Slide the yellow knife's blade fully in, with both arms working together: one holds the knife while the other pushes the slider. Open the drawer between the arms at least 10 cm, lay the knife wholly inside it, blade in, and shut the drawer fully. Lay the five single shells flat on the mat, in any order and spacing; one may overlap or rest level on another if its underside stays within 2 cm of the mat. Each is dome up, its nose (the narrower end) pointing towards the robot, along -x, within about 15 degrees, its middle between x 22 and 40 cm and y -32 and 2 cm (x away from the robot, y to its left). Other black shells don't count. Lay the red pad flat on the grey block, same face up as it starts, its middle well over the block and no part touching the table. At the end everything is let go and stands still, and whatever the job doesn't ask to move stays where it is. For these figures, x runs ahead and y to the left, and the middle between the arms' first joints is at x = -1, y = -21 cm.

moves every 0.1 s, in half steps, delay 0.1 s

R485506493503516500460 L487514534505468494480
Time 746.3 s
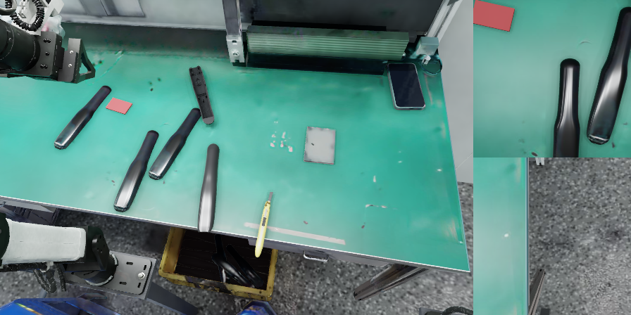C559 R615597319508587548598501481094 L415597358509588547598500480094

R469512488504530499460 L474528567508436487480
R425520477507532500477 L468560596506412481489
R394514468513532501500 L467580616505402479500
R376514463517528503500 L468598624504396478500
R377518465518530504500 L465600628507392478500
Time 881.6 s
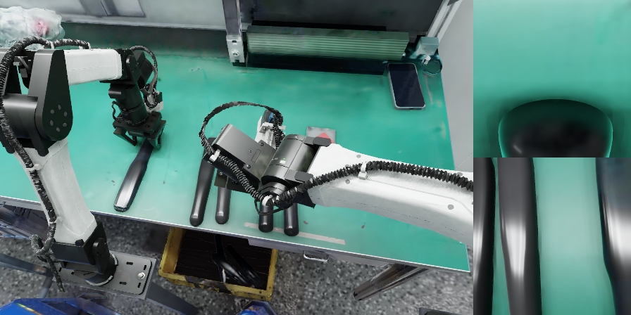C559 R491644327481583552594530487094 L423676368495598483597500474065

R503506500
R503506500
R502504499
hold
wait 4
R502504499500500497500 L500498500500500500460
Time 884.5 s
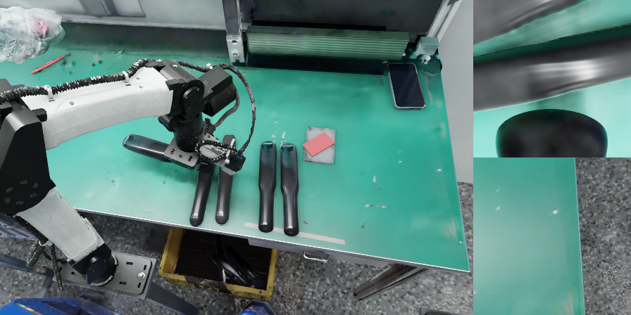C559 R600609312513585550596501473094 L463656340488599507447500415033

R578460486501496494500 L572502449504602502490
R529482496497488500500 L568506454504602502490
R501490504497484502500 L565512456504602502490
R487494506498486504500 L563520460504600502490
R487492506501490504500 L563526460504600502490
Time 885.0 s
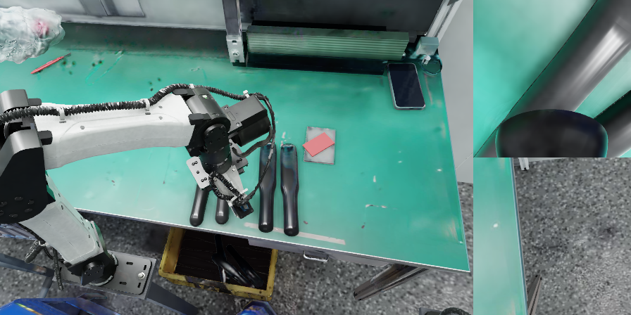C559 R611605310516585550596498472094 L478657329498599514407503464033

R490490507502492503500 L559536463506588501490
R491490509502494503500 L558546464506576501490
R495492506 L536568472502550506490
R496496505 L522582479499532508490
L502578486497516510490
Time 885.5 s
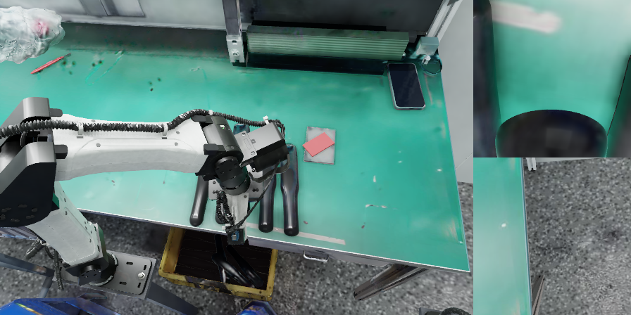C559 R610604311514585551597500475094 L486665323505599516400504506033

L495566489497508510490
L499540491497506507490
L504524492499504506490
L501516492499504506490
L499514491499502506490
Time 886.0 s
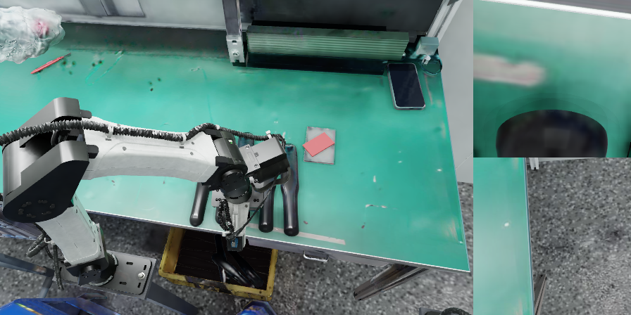C559 R610604311513585551597500475094 L486671323504599516400503508033

L496516491497502507490
L495516489499502508490
L495514489497502507490
L495508493
L496502498
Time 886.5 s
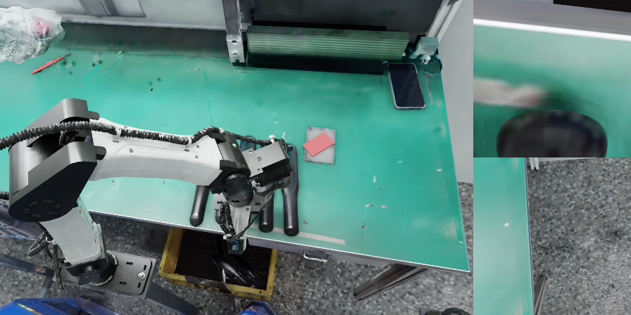C559 R610604311513585551597500475094 L486673322502599515401501510033

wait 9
L497506500
L497514500
L497514500501500502514
L500510500500500500513
L503506500502500499512
L503504500
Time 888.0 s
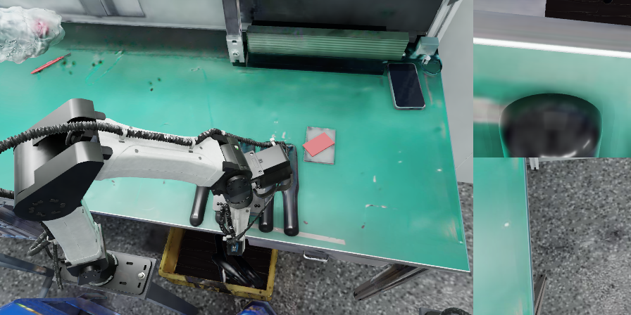C559 R610604311513585551597500475094 L485675322500599514401499510044

L503504500
L504504502
L489476491495498503500
L476450480490498510500
L477406477481492504500
L488362479477486495500
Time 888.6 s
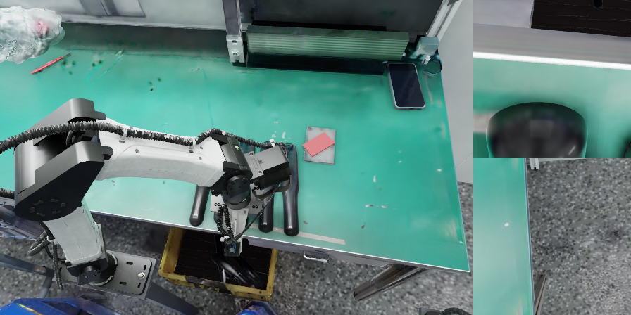C559 R610604311513585551597500475094 L482673320495599511401494510045

L497326490472478481540
L494314499467472477540
L484318502462470478530
L479324498459470480511
L483330500464472477506
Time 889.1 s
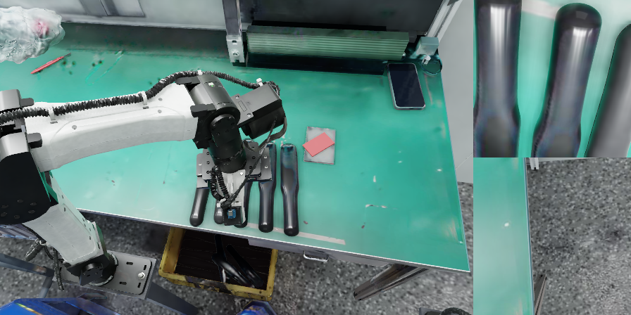C559 R610604311513585551597500475094 L486642325509600498401509494094

L489332505469472473500
L492362503475478476500
L494394502479484481500
L493444490481492491500
L492474486483494497500
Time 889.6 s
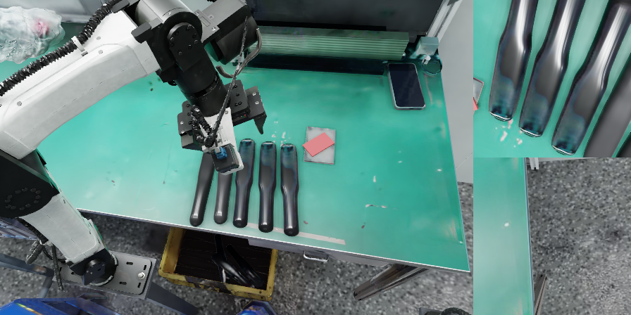C559 R610604311513585551597500475094 L487617331526596492405524479094

L494486485486496498500
L498484487490498497500
L500484490492498496500
L500482493494498495500
L501484494495498493500
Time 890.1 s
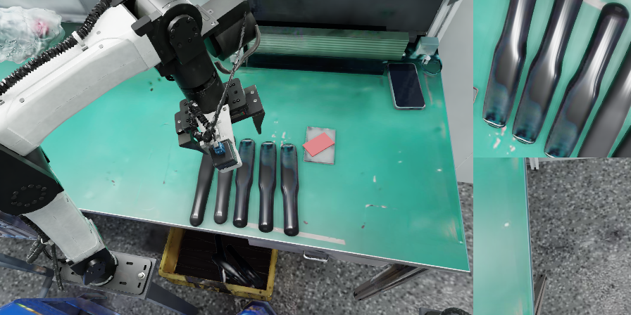C559 R610604311513585551597500475094 L486617329525596489405522478094

L499490496497498495500
L500494497
L499494498
L500494500
L498494501
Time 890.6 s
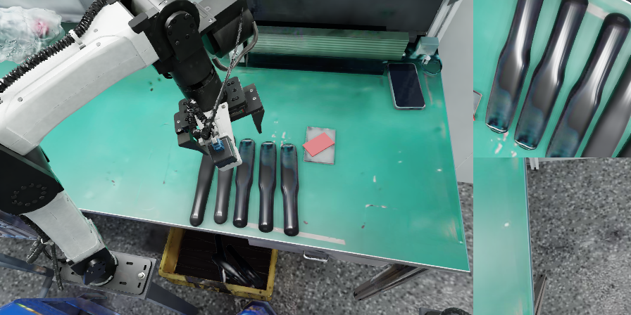C559 R610604311513585551597500475094 L486616328526596486405522477094

L498494501
L498496501
L500496500
L500496500
L500496500
L500496500
L500496500
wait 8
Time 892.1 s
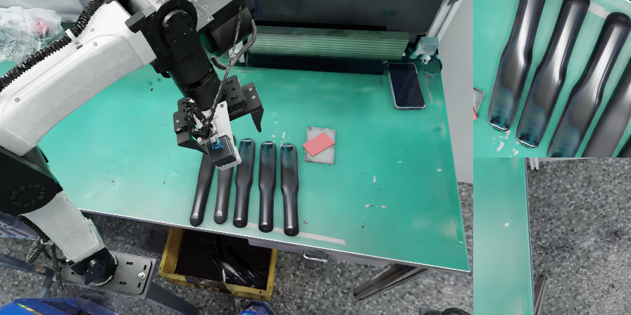C559 R610604311513585551597500475094 L486616328527595487406523477094

hold
hold
hold
hold
hold
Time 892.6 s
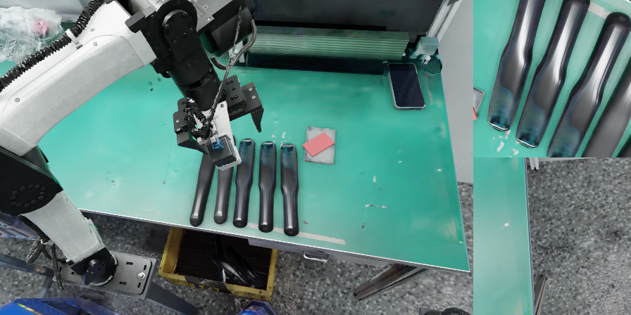C559 R610604311513585551597500475094 L486616328527595487406523477094

hold
hold
hold
hold
hold
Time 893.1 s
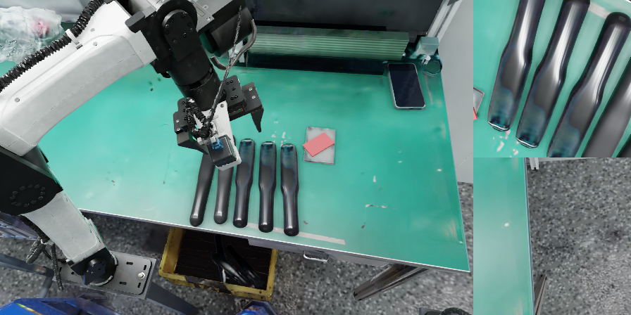C559 R610604311513585551597500475094 L486616328527595487406523477094

done
